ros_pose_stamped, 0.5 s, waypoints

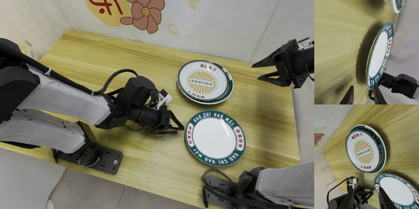R 308 -203 184, 29 56 -78, -38 -68 -62, 36. L 142 -17 37, 9 -85 -51, 11 -51 86, 29. Camera -79 -13 551, 49 14 -86, 26 -97 0
right_pose: {position: {x: 0.3081, y: -0.2030, z: 0.1839}, orientation: {x: -0.914, y: 0.235, z: -0.073, w: 0.323}}
right_gripper: {position: 0.0359}
left_pose: {position: {x: 0.1424, y: -0.0168, z: 0.0368}, orientation: {x: 0.867, y: 0.070, z: 0.010, w: 0.492}}
left_gripper: {position: 0.0292}

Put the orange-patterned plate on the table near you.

right_pose: {position: {x: 0.3080, y: -0.2027, z: 0.1841}, orientation: {x: -0.914, y: 0.235, z: -0.073, w: 0.324}}
right_gripper: {position: 0.0350}
left_pose: {position: {x: 0.1659, y: -0.0042, z: 0.1097}, orientation: {x: 0.859, y: 0.041, z: 0.016, w: 0.510}}
left_gripper: {position: 0.0298}
